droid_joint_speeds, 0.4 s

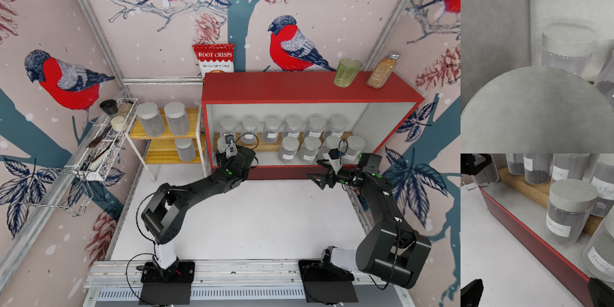R joints -24 75 56 -34 -62 -48, 333 -290 242, 62 69 -39, 74 -67 -1, 91. L joints -45 104 76 1 -58 -26, 438 77 247, 93 28 -25, 30 -95 3, 80. Camera -123 66 883, 65 0 -76, -1 -100 0

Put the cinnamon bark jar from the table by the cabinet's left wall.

[0.00, 0.00, 0.00, 0.00, 0.00, 0.00, 0.00, 0.12, 0.14, 0.07, 0.09, 0.09, 0.04, 0.20]
